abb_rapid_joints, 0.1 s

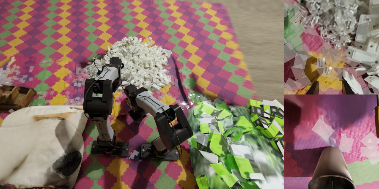R joints 36 82 47 -58 0 -4, 168 -11 48, -3 -3 -100, 64 -76 0, 3. L joints 0 102 68 -45 -12 -60, 356 168 51, 19 20 -96, 87 -48 7, 34. Camera -179 -30 907, 51 1 -86, 7 -100 2
T_ROB_R: MoveAbsJ [36.2,81.6,47.5,-58.4,0.4,-3.9], vmax, fine, tool0;
T_ROB_R: g_MoveTo 3.3;
T_ROB_L: MoveAbsJ [0.1,101.8,67.8,-44.9,-11.6,-60.2], vmax, fine, tool0;
T_ROB_L: g_MoveTo 34.5;

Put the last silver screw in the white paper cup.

T_ROB_R: MoveAbsJ [36.1,81.2,48.3,-58.4,0.2,-4.4], vmax, fine, tool0;
T_ROB_R: g_MoveTo 0.0;
T_ROB_L: MoveAbsJ [-1.3,103.3,66.1,-43.2,-13.4,-61.9], vmax, fine, tool0;
T_ROB_L: g_MoveTo 33.6;
